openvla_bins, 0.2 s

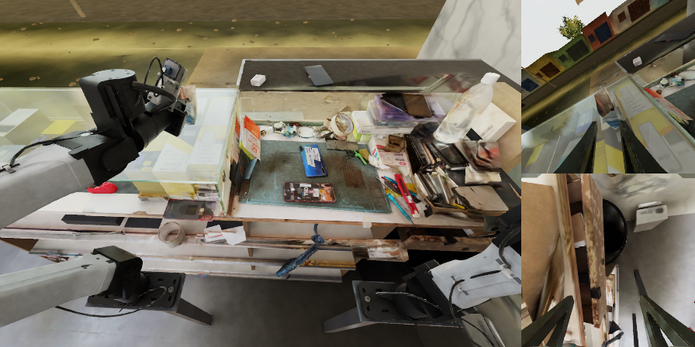R 570 185 500, 27 42 87, -7 91 -41, 89. L -203 -179 502, 13 -63 77, 86 45 22, 32. Camera 549, -2 -64 -77

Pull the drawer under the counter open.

129 132 131 129 128 128 250 128 128 128 128 128 128 88
